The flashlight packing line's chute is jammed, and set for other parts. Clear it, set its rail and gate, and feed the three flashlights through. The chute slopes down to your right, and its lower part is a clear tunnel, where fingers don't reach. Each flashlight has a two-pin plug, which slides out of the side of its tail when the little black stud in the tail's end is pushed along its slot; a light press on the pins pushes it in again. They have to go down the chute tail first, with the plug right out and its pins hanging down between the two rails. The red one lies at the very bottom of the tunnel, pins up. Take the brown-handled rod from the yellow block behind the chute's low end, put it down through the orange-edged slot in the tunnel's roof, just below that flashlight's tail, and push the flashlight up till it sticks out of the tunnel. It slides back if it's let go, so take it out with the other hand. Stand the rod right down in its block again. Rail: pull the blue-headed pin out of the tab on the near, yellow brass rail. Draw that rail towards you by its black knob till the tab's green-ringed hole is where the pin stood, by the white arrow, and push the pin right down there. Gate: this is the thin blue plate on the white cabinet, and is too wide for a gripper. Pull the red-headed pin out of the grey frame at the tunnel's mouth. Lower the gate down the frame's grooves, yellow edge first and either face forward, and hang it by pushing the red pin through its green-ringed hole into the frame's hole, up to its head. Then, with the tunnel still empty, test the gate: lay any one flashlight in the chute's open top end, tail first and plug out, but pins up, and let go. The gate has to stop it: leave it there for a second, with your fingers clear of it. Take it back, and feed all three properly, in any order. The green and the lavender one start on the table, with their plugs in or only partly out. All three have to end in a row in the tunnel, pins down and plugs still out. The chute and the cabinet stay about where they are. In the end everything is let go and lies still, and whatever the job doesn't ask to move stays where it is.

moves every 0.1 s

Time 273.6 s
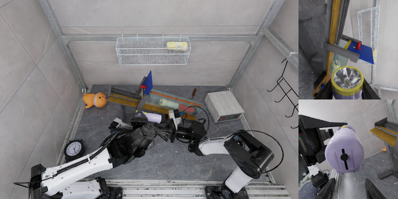C551 R507658342402484512504542591051 L490642349498528596514405528045

R505478506508505507500 L500522495492505511490
R505477506508505507500 L500522495492505511490
R505477506508505507500 L499521495492504510490
R505477506508505507500 L499521495492504510490
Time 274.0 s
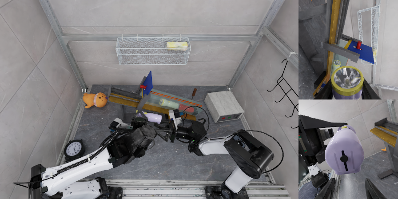C551 R507658342402484512504542591051 L490642349498528596514405528045

R505477506508505507500 L499521495492504510490
R505477506508505507500 L499521495492504510490
R505478506508505507500 L499521495492504510490
R505480505507504506500 L499521495492504510490
R503484504505503505500 L499519495493504509490
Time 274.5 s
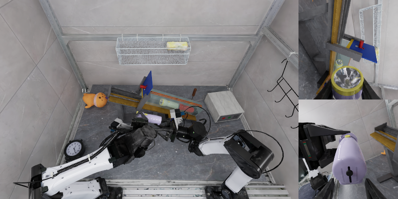C551 R508655342403481513505539592051 L490644349499531595518406530045

R502487503504502504500 L498516496494503508490
R502488503504502503500 L498511497496502506490
R502489503503502503500 L498508498497501505490
R502490503503502503500 L498507498498501504490
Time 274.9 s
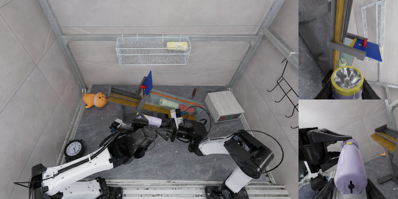C551 R508655342403480513505539592051 L491646348499533594520408532045

R502490503503502503500 L497506498498501504490
R502490503503502503500 L497506498498500504490
R502491503502502502500 L497505498498500503490
R501491503502502502500 L497505498498500503490
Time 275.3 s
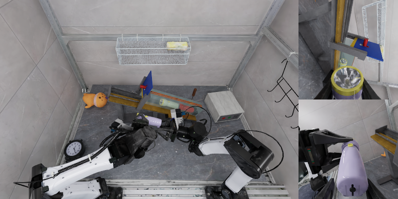C551 R508654342403479513504538592051 L491646348499533594521408533045

R501491504502502502500 L497504498498500503490
R502491504502502502500 L497504498498500503490
R502491504502502502500 L498504499498500503490
R501491503502502502500 L498504499
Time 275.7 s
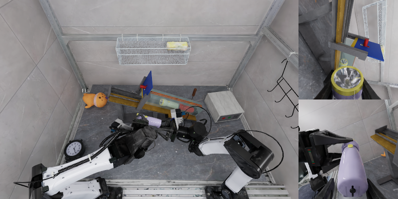C551 R508654342403479513505538592051 L490647348499534594522408533045

R501491503502502502500 L498503499
R501491503502502502500 L498502499
R502492504502502502500 L497502499
R502492504502502502500 L497502498
R501492503502501502500 L497502498
R501492502502501502500 L498502498
R501492502502501502500 L498502499
R501492502502501502500 L498502499
R502489504503501502500 L498501499
R503487506503501502500 L498501499
R503486507503501501500 L498502499
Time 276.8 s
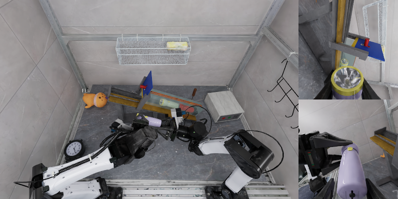C551 R508653343403478514505537593051 L490647348499534594523408533045

R503488506 L498502499
R502491503 L498502499
R502494501 L498502499
R501496500 L498502499
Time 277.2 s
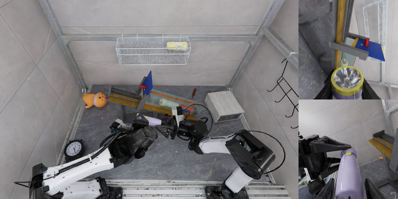C551 R509652344404478515506537593051 L490647348499534594523409534045

R501496500 L498501499
R501495500 L498501499
R501495500
R501495499
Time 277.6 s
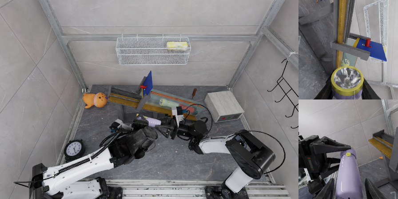C551 R509652344404478515506537593051 L490648348498535594525409534045

R501495499
R501495499
R501495499
R501495499
R501495500 L500498500
R501495500 L500498500
R501497500 L500498500
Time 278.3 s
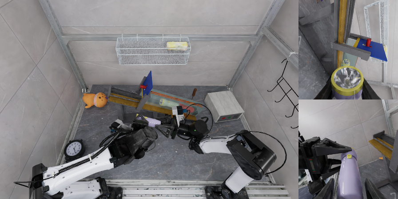C551 R509651344404478515506536593051 L490648348498535594525410535045

L500498500
L500498500
R500499500501499500460 L500498500
R500499500501499500460 L500498500
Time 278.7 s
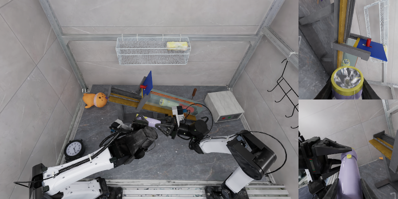C551 R509651344404478515506536593035 L490648348498535594525409535045

R500499500501500500465 L500498500
R500499500501500500465 L500498500
R500499500501500500465 L500498500
L500498500
L500498500
L500498500
L500498500
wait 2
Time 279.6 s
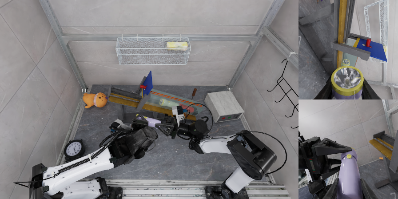C551 R509651344404478514506536593035 L490648348498535594525409535045

R500499499 L500498500501500499540
R501499499 L501497500501500498540
L491489492498502497536
R501498500 L482484484495505496505
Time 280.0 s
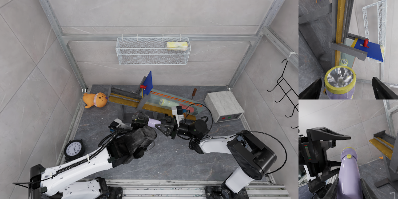C551 R509651344403479514506535593035 L489644347500535594521408534085

R501497500 L482487484494505498500
R501497500 L478493480491506500500
R501497500 L479502478488507504500
R501497500 L476505475486509505500
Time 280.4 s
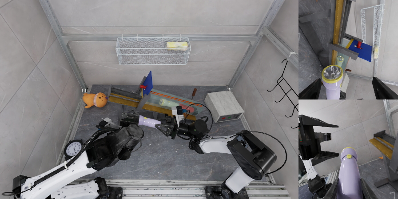C551 R509651344403479514506535593035 L482636342507538592516408537086

R501497500 L472502472485510504500
R502499501507503500490 L480507479490516522487
R503501503513507499490 L491514487495522540487
R503503501518509498490 L500521494499528555492
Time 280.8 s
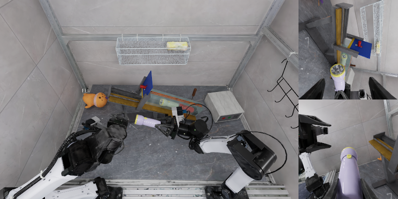C551 R509651344403479514508528596035 L474631336514543589533413537073

R503505500520509498490 L504521498502530562500
R503505499514507499490 L504518499504532564500
R503502499509505500490 L503516499505533565500
R502501499504504501490 L503515499505533566500
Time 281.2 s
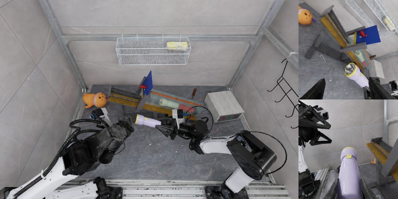C551 R509652344404479516513515598035 L475632335514545588581444516073

R502502500502503501490 L503514500506534566500
R502502500 L503514500506534566500
R502502500 L503513500506534566500
R502502499 L504513500506534565500
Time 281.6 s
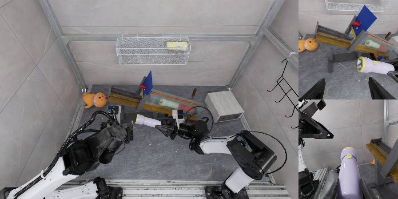C551 R509652345404478516513513598035 L475633335514546588599499485073

R502502499 L503512500506533565500
R502502499 L504512500507533565500
R502502499 L503511501507534565500
R502502499 L503510501507534565500
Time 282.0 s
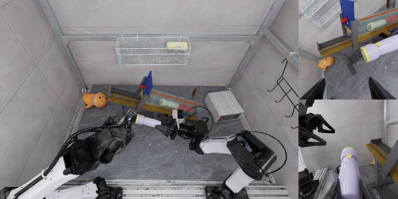C551 R509652345404478516513513598035 L475634335514547587574554459073

R502502499 L503510501507533564500
R502502499 L504510500507533563500
L504509500507533563500
L504509501507533564500
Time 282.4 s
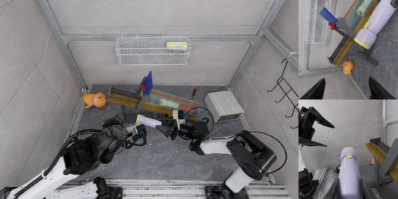C551 R510652345404478517515513598035 L475634335514547587518585451073

L503509501507533564500
L508509504500528545500
L514509506493522527500
L519509507487517510500
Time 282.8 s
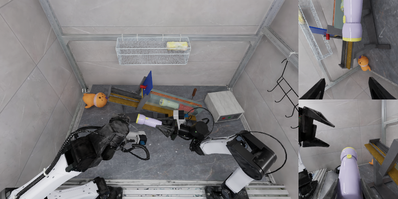C551 R510652345404478518515513598035 L475634337514552584472584453073

L523511505483515500500
L524512502481514495500
L524512500480514492500
L521511497485512494500
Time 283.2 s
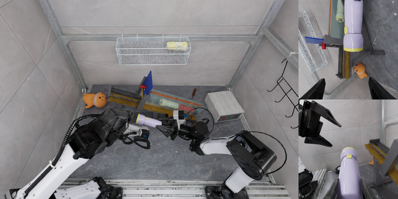C551 R510652344404477518515513598035 L480635340522563574471577443073

L519511495486511494500
L519511495486510494500
L518511498485509494500
L515511498488508495500
